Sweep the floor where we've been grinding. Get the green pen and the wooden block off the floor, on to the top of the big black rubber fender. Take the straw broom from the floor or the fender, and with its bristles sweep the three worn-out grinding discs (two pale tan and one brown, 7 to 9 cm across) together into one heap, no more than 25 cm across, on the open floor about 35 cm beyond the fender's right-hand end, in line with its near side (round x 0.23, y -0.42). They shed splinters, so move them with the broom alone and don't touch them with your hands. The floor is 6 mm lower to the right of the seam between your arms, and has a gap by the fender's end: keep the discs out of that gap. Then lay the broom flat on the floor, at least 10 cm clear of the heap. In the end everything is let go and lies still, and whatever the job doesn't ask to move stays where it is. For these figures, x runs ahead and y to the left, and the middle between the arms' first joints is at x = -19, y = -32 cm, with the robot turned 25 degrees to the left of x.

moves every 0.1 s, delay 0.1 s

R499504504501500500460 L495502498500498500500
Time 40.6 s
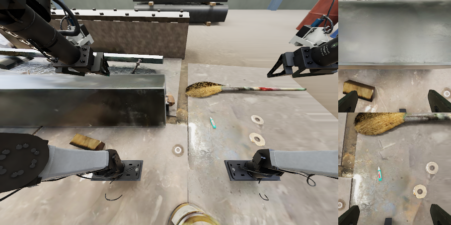C553 R606554331502588547600498499092 L432554334499588548600501500093

R498509507501500500460 L489504495500496500500
R495520513502499499474 L478509489501491500500
R491527517503499499492 L468510483503486501500
R485539520504499499500 L459514472505481502500
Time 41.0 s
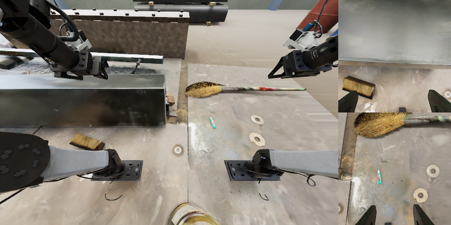C553 R605560336501587549600498501046 L425559331495589546600500510093

R483546521505499499500 L452517465505477503500
R479555518505500500500 L450523457504474503500
R477561515506500500500 L451528454503473503500
R474564506506500500500 L456536455503472503500
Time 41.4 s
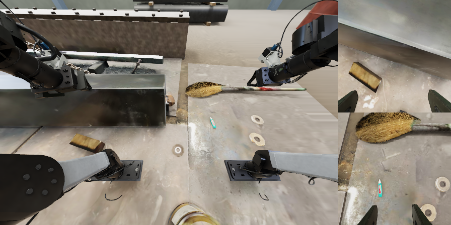C553 R598579346500582557600497505046 L408568317479587545591501541093

R473565499506501501500 L459540459503472504500
R474564490507501501500 L466549464502470503500
R475563483507501502500 L470555467502467503500
R478561477506501502500 L476562471502464502500
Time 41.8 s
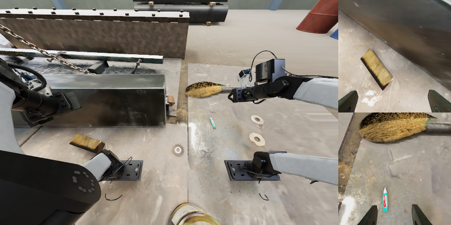C553 R587602345497576564600497508046 L395586306463584539575503567093

R481559475506501502500 L479565472503462503500
R487554476505502502500 L483564474504463503500
R491550477503502502500 L486561474504465503500
R496543482 L489554478503472503500
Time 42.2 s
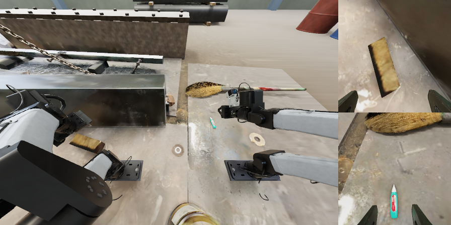C553 R581620339493569572599499510046 L390609299448581526547502588093

R499537485498502500500 L490550481502477503500
R501525491 L492541486501485501500
R501518494 L494533490500490500500
R501509497 L495521495500494501500
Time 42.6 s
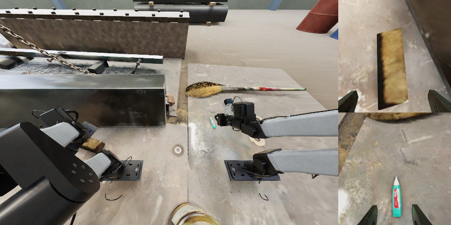C553 R580630335494570571600499510046 L387624296443580519532500595093

R501504498 L495515495499496501500
R501501498 L496507496499497501500
L497502496
R501501498 L497499497
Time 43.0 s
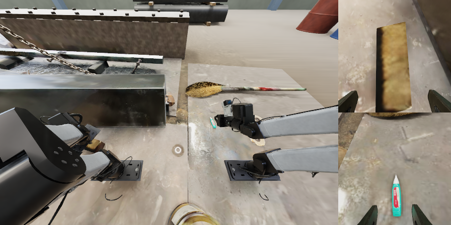C553 R580631335494571570600499509046 L387628295443580518530500595093

L496498497
L496498497
L496498498
L497498498
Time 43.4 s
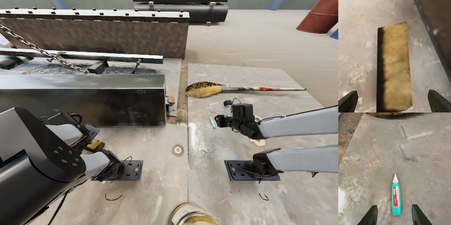C553 R581631335495571570600499509046 L387628295442580517530501595093

L498499499
hold
hold
hold
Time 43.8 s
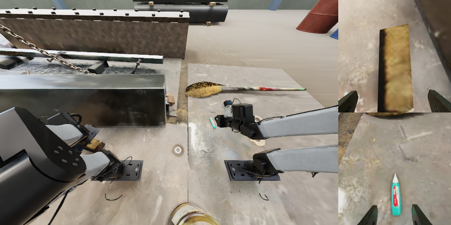C553 R581631334495571570600499508046 L386628295441579517529501596093

hold
R499504502 L497506501
R499509502 L494511502
R500522501 L491523502
R501531500 L490531502
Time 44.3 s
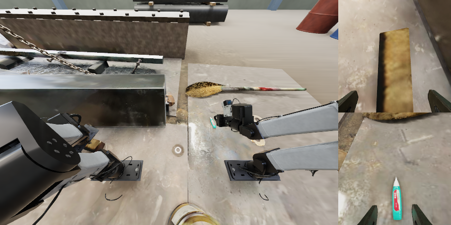C553 R580632337494568573600500508046 L383630296439577517527500596093

R501537500496500499500 L490536503498502497500
R501536499496500499500 L492535503498503496500
R502527497496500499500 L496525503498504496500
R502524498496499499500 L496520505499505497500
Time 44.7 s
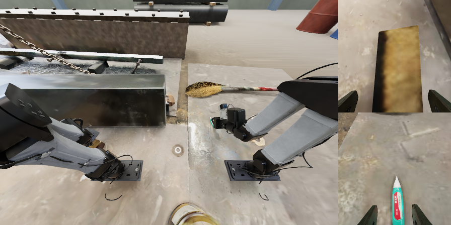C553 R580642337494569572600499508046 L379641295440579514525501597093

R501520502 L492514508501505499500
R500522502 L493514509500504499500
R499515504 L493508509501504499500
R499512506 L492503511501504500500
